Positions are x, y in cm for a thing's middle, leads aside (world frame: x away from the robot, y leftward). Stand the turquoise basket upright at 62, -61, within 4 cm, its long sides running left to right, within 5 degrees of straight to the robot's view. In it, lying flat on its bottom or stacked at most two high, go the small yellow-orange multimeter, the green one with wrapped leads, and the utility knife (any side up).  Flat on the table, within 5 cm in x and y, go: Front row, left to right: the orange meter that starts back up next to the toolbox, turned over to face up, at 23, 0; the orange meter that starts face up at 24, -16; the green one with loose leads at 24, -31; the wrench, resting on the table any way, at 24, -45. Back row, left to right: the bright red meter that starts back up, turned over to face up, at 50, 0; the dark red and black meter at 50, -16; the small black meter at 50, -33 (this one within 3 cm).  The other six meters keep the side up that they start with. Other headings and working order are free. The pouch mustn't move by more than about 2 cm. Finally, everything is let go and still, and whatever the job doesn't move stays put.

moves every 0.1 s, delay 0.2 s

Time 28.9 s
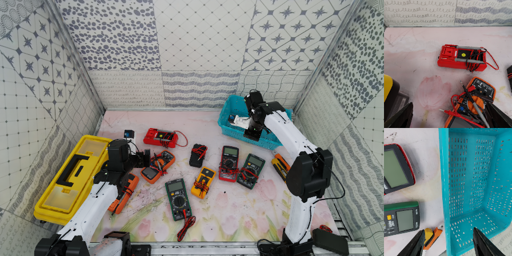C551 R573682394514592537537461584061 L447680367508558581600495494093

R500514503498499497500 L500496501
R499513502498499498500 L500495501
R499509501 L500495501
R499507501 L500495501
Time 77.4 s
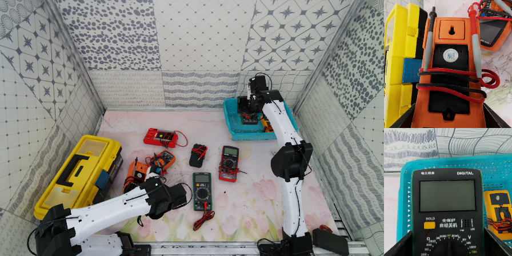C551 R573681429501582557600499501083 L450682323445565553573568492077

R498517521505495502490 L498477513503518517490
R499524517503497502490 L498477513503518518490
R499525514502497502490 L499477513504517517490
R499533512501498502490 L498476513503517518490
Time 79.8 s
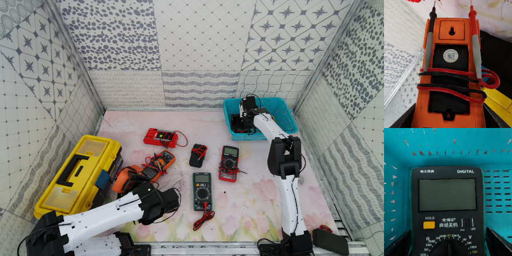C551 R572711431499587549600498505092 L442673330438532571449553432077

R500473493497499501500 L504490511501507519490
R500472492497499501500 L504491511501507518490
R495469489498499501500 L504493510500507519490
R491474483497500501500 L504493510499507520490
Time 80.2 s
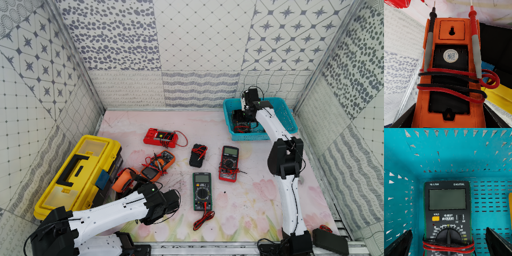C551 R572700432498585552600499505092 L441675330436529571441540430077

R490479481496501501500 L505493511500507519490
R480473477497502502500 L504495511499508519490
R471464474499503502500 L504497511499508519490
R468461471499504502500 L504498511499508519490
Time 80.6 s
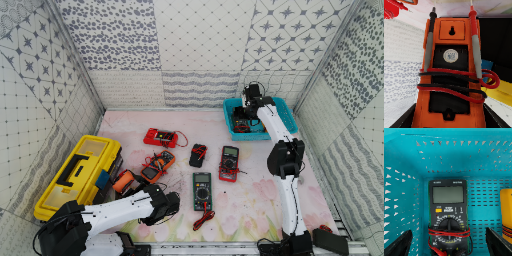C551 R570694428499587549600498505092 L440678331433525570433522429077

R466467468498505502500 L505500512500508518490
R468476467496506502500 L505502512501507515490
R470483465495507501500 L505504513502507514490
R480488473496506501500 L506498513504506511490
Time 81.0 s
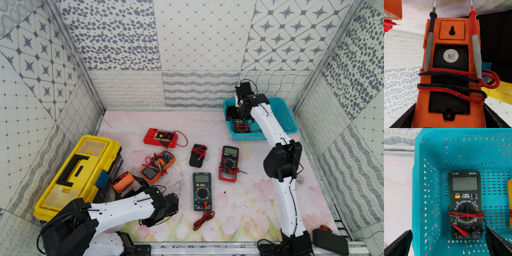C551 R558687420500588547600499503092 L439683331433521571429506430077

R480488472496507501500 L506498513506506509490
R479489470496507501500 L506497514508505506490
R474491466496508500500 L505499515509504506490
R478491471496506500500 L506494514509503505490
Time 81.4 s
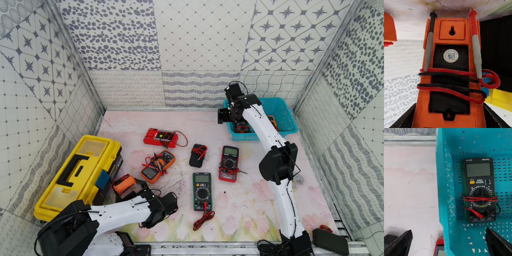C551 R550686413502590543600499499092 L438690332434521572426498433077

R477492471497506501500 L507493514509502503490
R478493470497507501500 L507495512507501500490
R475494468497508501500 L506498510506500499490
R480492473498506501500 L506498509505500497490
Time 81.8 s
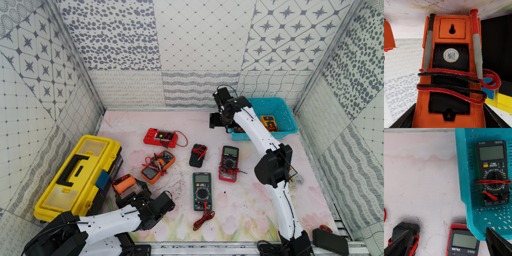C551 R540686405504592540600498495092 L437690333435514575424495435077

R479496472498506501500 L506498508504500496490
R480499471498507501500 L506498507504500495490
R478502469497508500500 L506498506504500495490
R481499475498506500500 L505498505504500494490
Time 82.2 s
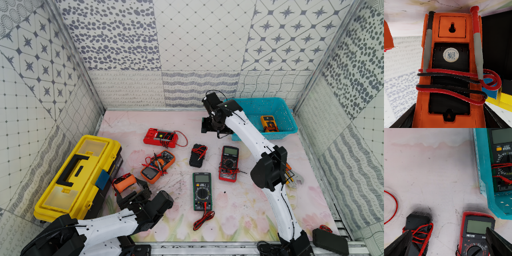C551 R532687397505593538600498492092 L437690334435512575424493435077

R480502475498506501500 L505498505504500494490
R481507475498507500500 L505498505504500494490
R479512473497508500500 L505498505504500494490
R482511476498506500500 L505498505504500494490
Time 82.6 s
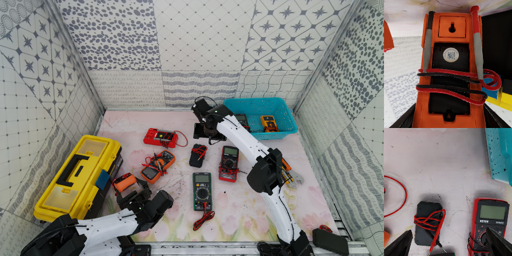C551 R523689390506593536599498488092 L437690334435512575424493435077

R483512477497506500500 L505498505504500494490
R488513481497506499500 L505498505504500494490
R489510485498506499500 L505498505504500495490
R490511485498505499500 L505498504504500495490
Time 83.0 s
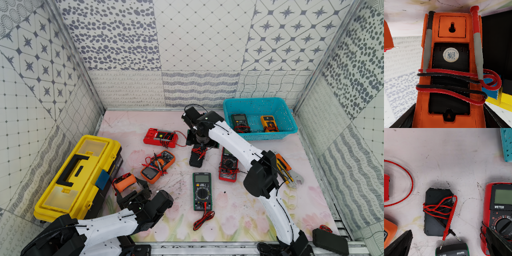C551 R516691383506594535599499484092 L437690335435512575424494435077

R492513487497504498500 L505498503503501496490
R495514489497503497500 L505498503503501496490
R497515490497503497500 L504498503503501496490
R498514491497503497500 L504498503503501496490
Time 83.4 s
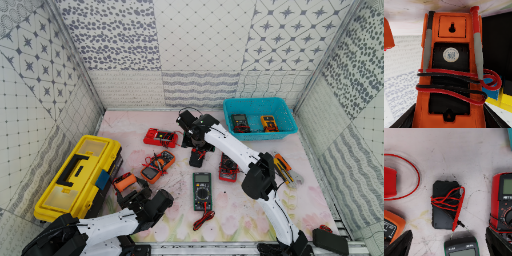C551 R511692379506594535598501482092 L437690335434512575425495435077

R497514491497503497500 L504498502503501496490
R497515491497502497500 L504498502502501497490
R498515491497502496500 L504498502502501497490
R500513493497502497500 L504498502502501497490
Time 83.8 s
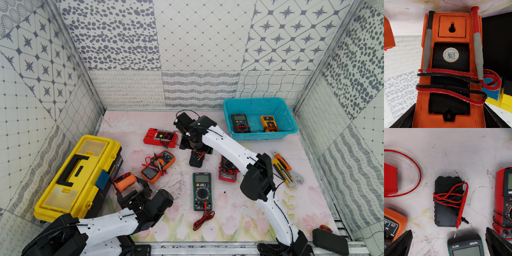C551 R509693378506594534598501480092 L437690335434512575425495435077

R502512495497502497500 L504498502502501497490
R503511496497501497500 L504498502503501497490
R503511496497501496500 L504498502502501497490
R503511496497501496500 L503498502502500497490
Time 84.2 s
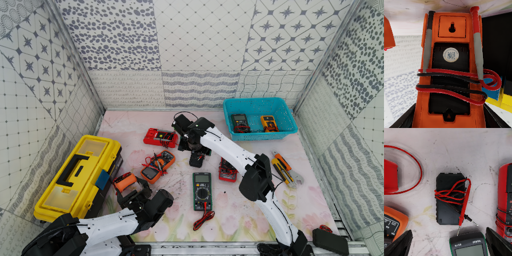C551 R509693377506594534598501479092 L437690335434512575425495435077

R503511497497501496500 L502498501502500497490
R504510496497501497500 L502498501502500497490
R504509496498500497500 L503498502
R504509496498500497500 L503498502
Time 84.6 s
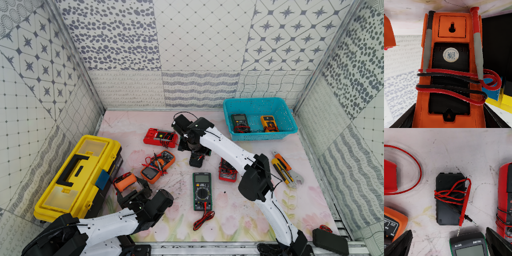C551 R508694377506594534598501479092 L437690335434512575425496434077

R504509496498500497500 L503498502
R502505497 L503498502
R502505497 L503498502
R502505497 L503498502
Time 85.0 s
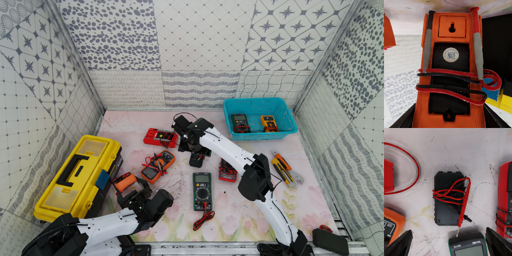C551 R509695376507594533598500479092 L437690335434512575425497434077

R502505497 L503498502
R502504497 L503498502
R503505497 L502498501
R503505498
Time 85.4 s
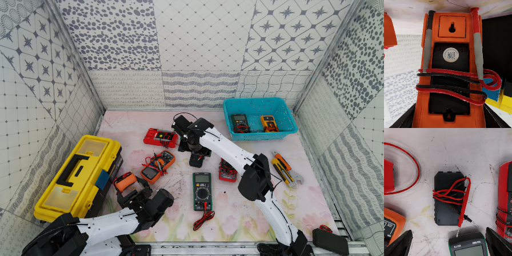C551 R509695376507594533598500479092 L438690336435513575425499434077

R502505497
R502504497
R502504497
R502504497
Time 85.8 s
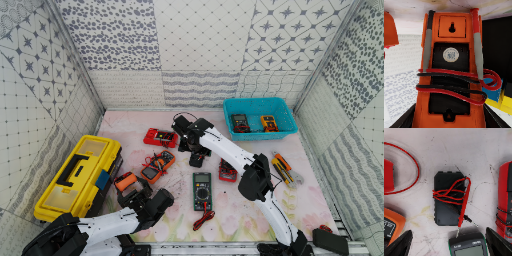C551 R509695376507594533598500479092 L438690336435513575425499434077

R502504497
R502504498
R502504497
R503504497 L500499500500500502508
R502504497
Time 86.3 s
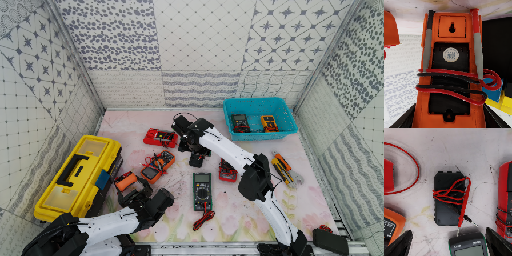C551 R509695376507594533598500479092 L438690336435513575425500434077

R502504497
R502504498
R502504497
R502504497
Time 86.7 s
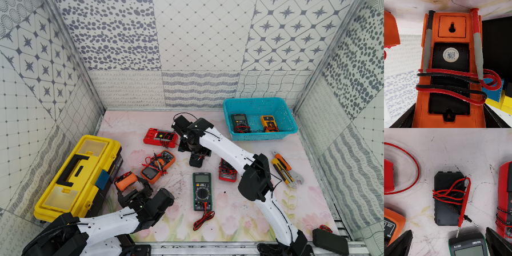C551 R509695376507594533598500479092 L438690336435513575424499435077

R503504497 L498499499
R503504497 L497499498
R502504498 L497499498
R502504497 L496499497
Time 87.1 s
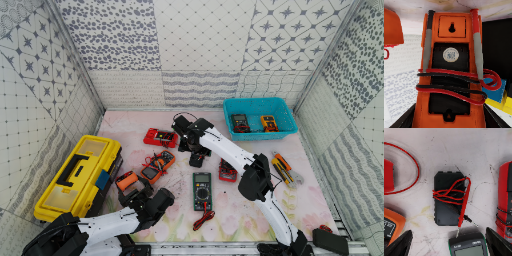C551 R509695376507594533598500479092 L439690336436514575424501435077

R502504497 L496499497
R502504497 L496499497
R502504497 L496499497500499503500
R502504497 L496499497500499503500
R502504498 L496499497500499503500
R503504498 L496499497500499503500
R503504498 L496499497
R503504498 L496499497
R503508500 L499501494499499502500
R504511502 L501503492
R505520508 L508507485495499499500
R505526515 L511511478492499495500
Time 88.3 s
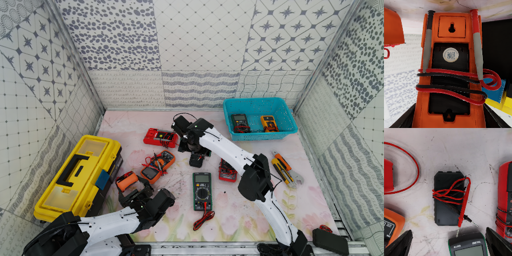C551 R509696376508594532598499479092 L440691336436512576424499435077

R505532519 L513515470488498487500
R505536522 L514518463484495480500
R506539521 L510520463481491477500
R504539520 L503521466478488477500
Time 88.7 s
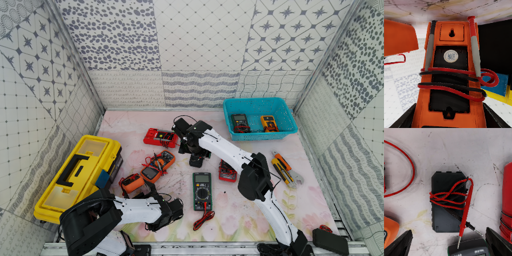C551 R510703378509594532598498479092 L448693332442519579419495442077

R502537518 L499522471475489479500
R500535517 L501523474472491480500
R500529514 L503525477470494482500
R501524511 L504528478468496483500
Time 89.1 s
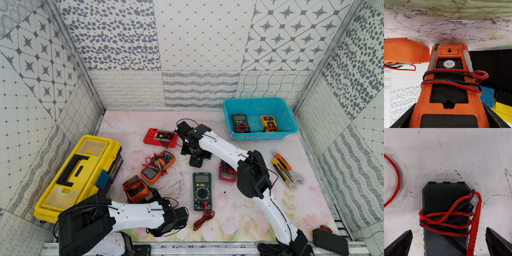C551 R511713383510594532598497479092 L451697326446544572422506438076

R501516508499499501460 L503529480467498483500
R502511506499499501460 L502531480466498483500
R502509505499499501460 L501533480465500483500
R502509504499499501460 L501535479464501483500
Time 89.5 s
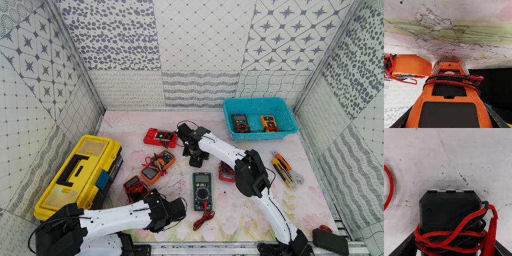C551 R511716384510594533598497479063 L453700324456566561424509436076

R502509504499499501460 L500533479465503484500
R502509504498499501460 L500531478467504484500
R502509504 L501526478472504488500
R502509504 L502522478476504490500
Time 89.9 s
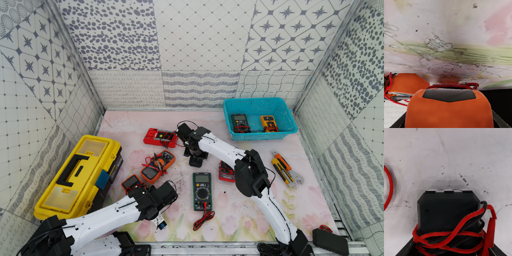C551 R511716384510594533598497479063 L453706324466582546426507433076

R501503505499499501490 L502517479482504493517
R501497506 L501514480485502495517
R502487510500498502490 L502512481487502496510
R504477514501497502490 L502511482488501496500
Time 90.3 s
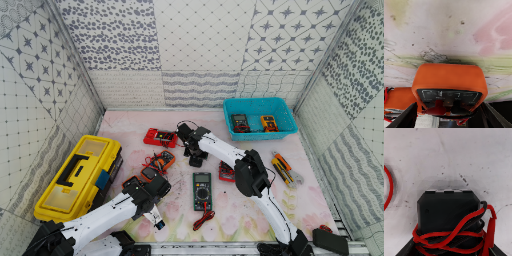C551 R511716384510594533598497479063 L453709323474590535425504434092

R510471522501494502490 L501511483489500496500
R516469528501492502490 L501511483489500496500
R522479534500488501490 L501506483489500496500
R527491537499486500490 L501502483489500496500
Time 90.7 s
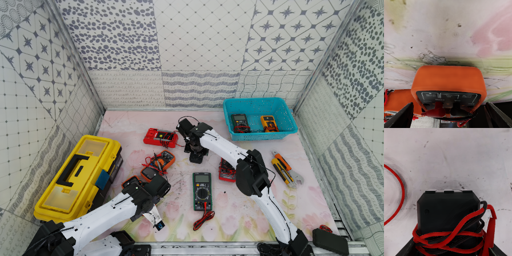C551 R512709390507593536598500482063 L453709323474590535424503435092

R520500527498487499490 L502501483489500496500
R515508523498487499490 L503489484490500496500
R511510521498486500490 L504477486491500496500
R504512518499488502490 L505467488491498495500
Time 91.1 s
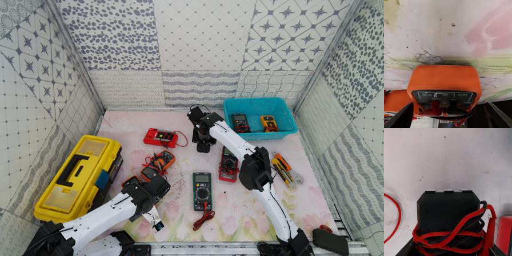C551 R522707400505593536599498489063 L452708322473590533424501435092

R502513517500490502490 L503464489489495495500
R500513514501493503490 L503473491487490495500
R498514512501495503490 L503482494485485494500
R498517508500497503490 L505496499484480493500
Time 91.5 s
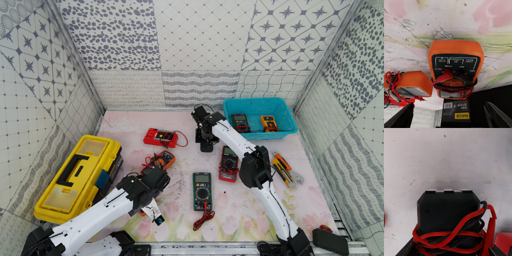C551 R523711403503594534600497499063 L454694326475590536426506433092

R498517506500498503490 L507503503484476491500
R499517504499498502490 L511506507486473489500
R499514504 L513507510487471488500
R499509505500498503531 L515507511489471487500
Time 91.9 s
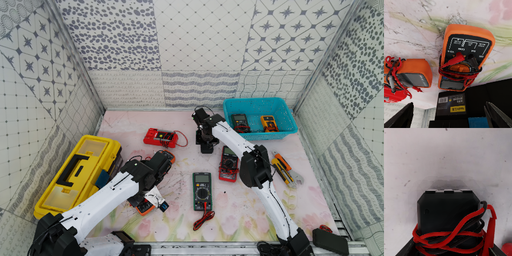C551 R523716402504595532600496500063 L455692332471593524441502420092

R499508504499498502531 L515507511489470486500
R500508503499499502526 L515507510490470485500
R499505503 L516506511490469485500
R500505504 L517506511490469485500
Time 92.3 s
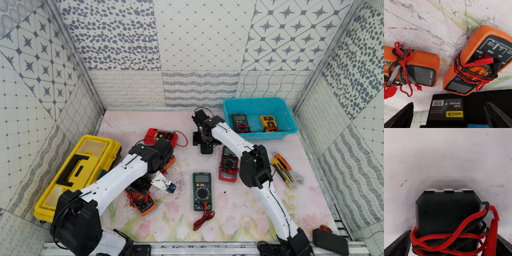C551 R523717403503594533600496501092 L457693341473595516464505407092

R500505504 L517506511490469485500
R500500502 L517507511490469485500
R500496500 L517507510491469485500
R500484496 L517507511491469485500
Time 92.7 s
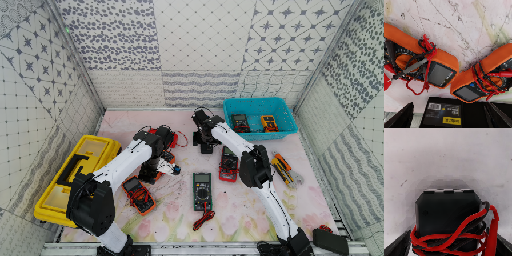C551 R523717403503594533600496501092 L460693351478597510491508401092

R500472493 L517506511492469484500
R504459490 L517506510492470485500
R506444489501499503500 L517506509493472485500
R505438491503498504500 L516506504492476486500
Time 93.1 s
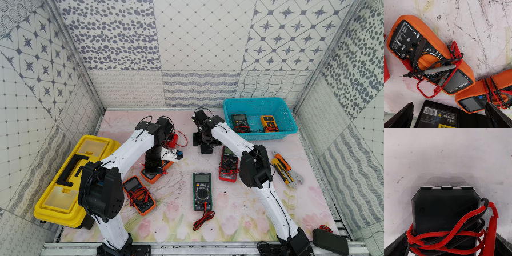C551 R524718401505595530600495501092 L462694358483598507515509402092

R508435491504498505500 L515506504492477487500
R512438490504498504500 L515506506493477487500
R515446489502497503500 L515506506493478487500
R522455485501496502500 L514507507494477487500
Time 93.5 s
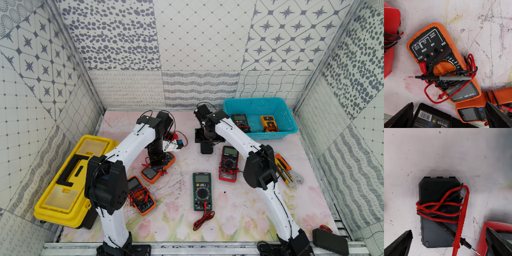C551 R526702398503594533600496501092 L465694365489599507538510408092

R528461483500496502500 L515507509494476487500
R530467484500496502500 L514507508494478487500
R531470487503496504469 L515509509495478487500
R533476486504495504469 L514511509495478487500
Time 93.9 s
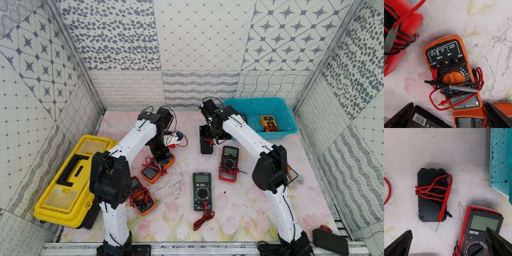C551 R533691392504595532600495503092 L467694371493599508555510417092

R528481487505494504483 L514510508495480488500
R527485491507494506500 L514513508495483488500
R527489492508493506500 L513515506495485489500
R529494490507493506500 L512517505495487489500
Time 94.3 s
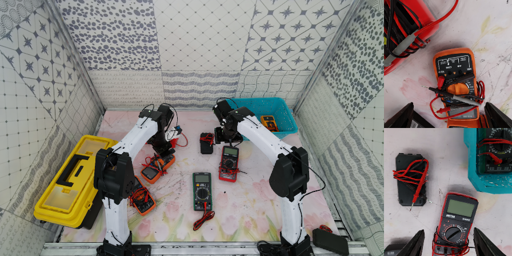C551 R545688385504595532600494505062 L468696375496600509568509427092

R530494492508493506500 L511518503495489490500
R529494492509493506500 L511518501495492490500
R528495492509492506500 L510519499495493490500
R528495491509492506500 L509519496494495491500
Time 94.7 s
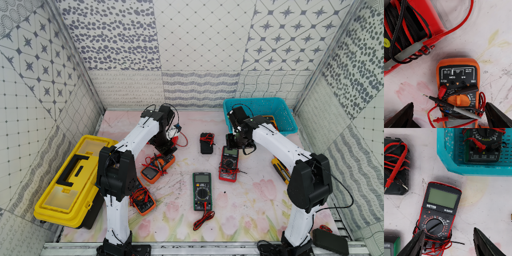C551 R558691378502595532599495509062 L469699378497599510574509434092

R529495492509492506500 L508520493493496491500
R528496492508492505500 L508519492492497492500
R529497491508492505500 L507517491492497492500
R529498490508491505500 L507515491492497492500
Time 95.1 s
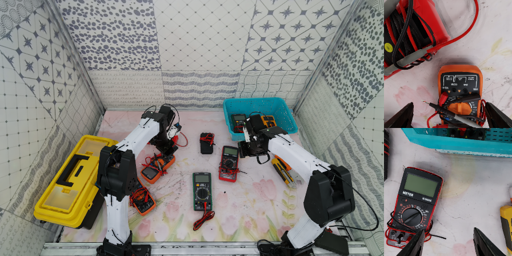C551 R570694372500594535599495511062 L470700379498599512576510435092

R528499489508491505500 L507514490492498492500
R529498490508491505500 L507513489491498492500
R528498490509490505500 L506513489491498492500
R528499489508490504500 L507513489491498492500
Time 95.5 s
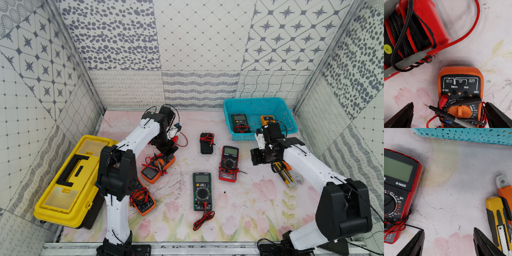C551 R582697365498593537599497514062 L470701380498599513576510436092

R528500488508489504500 L506513489491498492500
R527500489509489504500 L506513489491498492500
R527500489509489504500 L506513489491498492500
R527501489509489504500 L506513489491498492500
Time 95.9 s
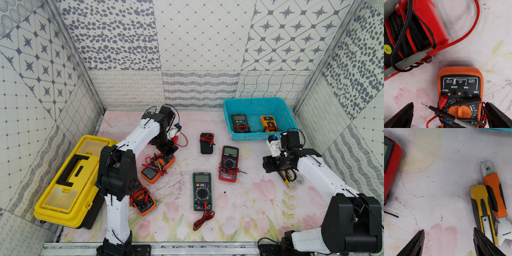C551 R595700359495592539599498517062 L470701380498599513576510436092

R525501491509489504500 L506513489491498492500
R521501493509489503500 L506512489492498493500
R509497498508489503500 L507508490494499495500
R505498502508490503500 L507503492496500496500
